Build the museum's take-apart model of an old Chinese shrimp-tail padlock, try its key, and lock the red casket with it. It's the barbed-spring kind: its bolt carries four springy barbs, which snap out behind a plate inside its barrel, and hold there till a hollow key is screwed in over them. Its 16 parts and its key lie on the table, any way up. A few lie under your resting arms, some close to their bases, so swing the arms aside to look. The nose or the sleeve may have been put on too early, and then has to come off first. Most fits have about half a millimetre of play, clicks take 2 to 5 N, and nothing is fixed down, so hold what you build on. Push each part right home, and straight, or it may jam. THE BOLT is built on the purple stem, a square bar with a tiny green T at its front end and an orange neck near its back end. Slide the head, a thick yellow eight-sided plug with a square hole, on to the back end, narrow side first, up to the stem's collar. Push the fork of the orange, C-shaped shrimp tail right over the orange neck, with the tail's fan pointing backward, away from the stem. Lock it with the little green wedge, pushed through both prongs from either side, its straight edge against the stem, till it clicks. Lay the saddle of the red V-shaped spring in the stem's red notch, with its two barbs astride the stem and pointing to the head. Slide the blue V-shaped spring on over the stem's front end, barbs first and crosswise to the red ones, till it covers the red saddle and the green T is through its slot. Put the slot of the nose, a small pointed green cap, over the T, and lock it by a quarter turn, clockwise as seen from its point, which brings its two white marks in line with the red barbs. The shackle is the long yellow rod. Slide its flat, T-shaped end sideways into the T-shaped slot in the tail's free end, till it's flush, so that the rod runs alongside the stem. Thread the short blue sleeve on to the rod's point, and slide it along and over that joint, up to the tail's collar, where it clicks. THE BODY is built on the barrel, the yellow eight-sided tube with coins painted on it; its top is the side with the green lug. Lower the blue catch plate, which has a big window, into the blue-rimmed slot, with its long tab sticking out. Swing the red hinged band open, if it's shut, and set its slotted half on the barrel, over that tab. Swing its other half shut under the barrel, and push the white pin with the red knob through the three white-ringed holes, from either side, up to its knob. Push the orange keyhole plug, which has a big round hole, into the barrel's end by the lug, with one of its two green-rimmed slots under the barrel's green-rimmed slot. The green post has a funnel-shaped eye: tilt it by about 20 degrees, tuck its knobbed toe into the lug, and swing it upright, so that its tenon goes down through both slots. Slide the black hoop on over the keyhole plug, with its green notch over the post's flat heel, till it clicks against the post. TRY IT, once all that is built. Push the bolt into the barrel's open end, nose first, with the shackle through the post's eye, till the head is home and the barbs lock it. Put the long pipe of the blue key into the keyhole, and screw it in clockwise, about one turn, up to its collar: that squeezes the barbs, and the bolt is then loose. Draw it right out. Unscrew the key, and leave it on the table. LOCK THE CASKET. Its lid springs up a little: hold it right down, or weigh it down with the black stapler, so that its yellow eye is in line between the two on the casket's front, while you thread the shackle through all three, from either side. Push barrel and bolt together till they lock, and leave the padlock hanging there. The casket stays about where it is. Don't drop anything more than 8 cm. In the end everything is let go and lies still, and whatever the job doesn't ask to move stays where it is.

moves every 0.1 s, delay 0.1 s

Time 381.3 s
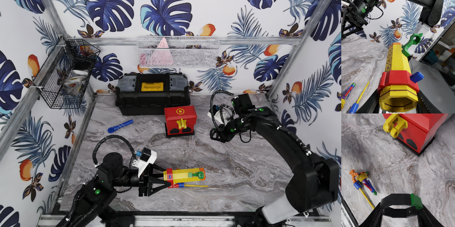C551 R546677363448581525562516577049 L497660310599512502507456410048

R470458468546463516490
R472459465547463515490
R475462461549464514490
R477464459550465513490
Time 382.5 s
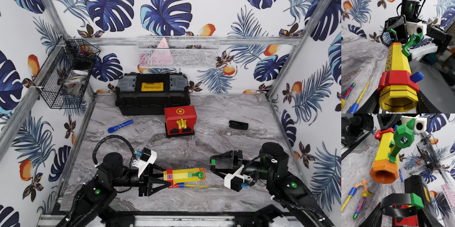C551 R534657320405521523496418558048 L497660310599512502507456410048

R485500481518490505490
R492496495513496504490
R498493505510501504490
R499494506508501503490
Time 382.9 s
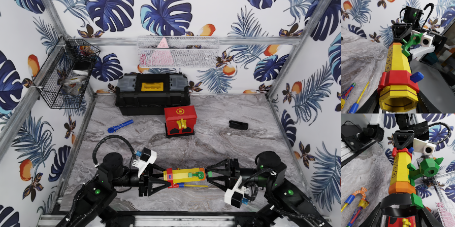C551 R529659313402516514492411546048 L497660310599512502507456410048

R499496505506501502490
R499497504506500502490
R499498504505500502490
R499498503503500502490
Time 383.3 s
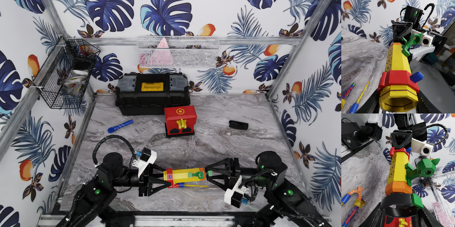C551 R529658313402514515493410542048 L497660310599512502507456410048

R499498502
hold
hold
hold
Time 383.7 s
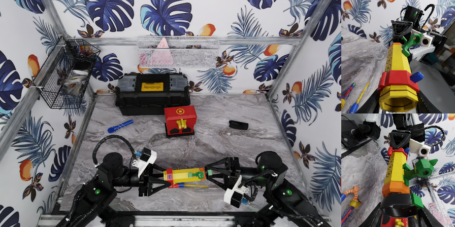C551 R529657314402512515495408539048 L497660310599512502507456410048

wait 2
R499503499
R498504499498501501490
R496505498497501502490
R496504499497502503490
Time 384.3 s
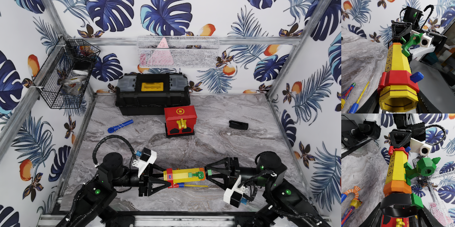C551 R529658314402512516495409541048 L497660310599512502507456410048

R496499498499501503490
R498496499
R499494499
R499495498
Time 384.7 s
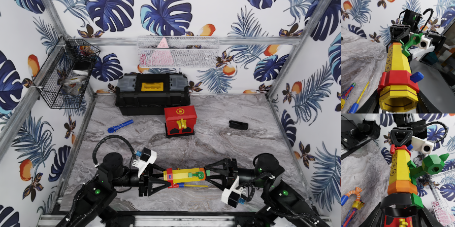C551 R528660315402511516497410543048 L497660310599512502507456410048

R499496498
R499497497
R500498498
hold
